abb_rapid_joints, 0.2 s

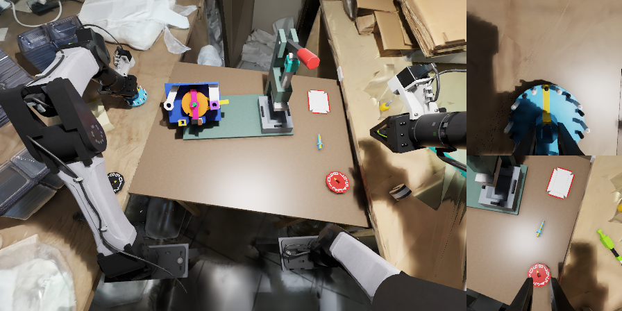R joints -37 69 74 -72 -22 -43, 242 -332 227, 51 9 -85, 18 -98 0, 19. L joints 13 138 119 -50 9 21, 545 335 35, 37 -7 -93, -17 -99 0, 21. Camera 32 10 599, 41 -4 -91, -6 -100 1
T_ROB_R: MoveAbsJ [-37.4,68.6,73.8,-72.1,-21.7,-43.5], vmax, fine, tool0;
T_ROB_R: g_MoveTo 19.2;
T_ROB_L: MoveAbsJ [13.3,138.4,119.3,-49.6,8.9,21.2], vmax, fine, tool0;
T_ROB_L: g_MoveTo 21.4;

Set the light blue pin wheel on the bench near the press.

T_ROB_R: g_MoveTo 19.3;
T_ROB_L: MoveAbsJ [13.4,137.4,122.8,-55.5,9.0,21.3], vmax, fine, tool0;
T_ROB_L: g_MoveTo 0.0;
